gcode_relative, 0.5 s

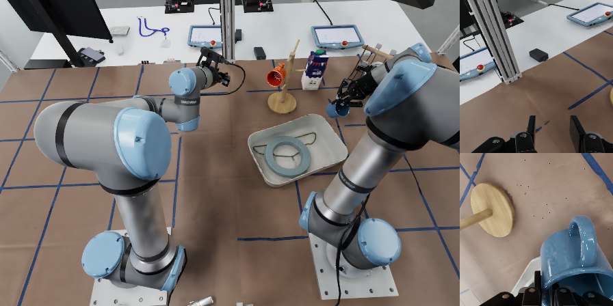R 560 -424 153, 9 59 -80, -60 -61 -51, 11. L 661 39 244, 74 -36 -56, -52 -84 -15, 38. Camera -121 24 940, 51 0 -86, -4 -100 -2

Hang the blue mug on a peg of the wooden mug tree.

T1 G91 G1 X4.0 Y82.7 Z51.6 A-3.9 B-22.7 C25.7 S0.0
T2 G91 G1 X0.0 Y0.0 Z0.0 A0.0 B0.0 C0.0 S38.1
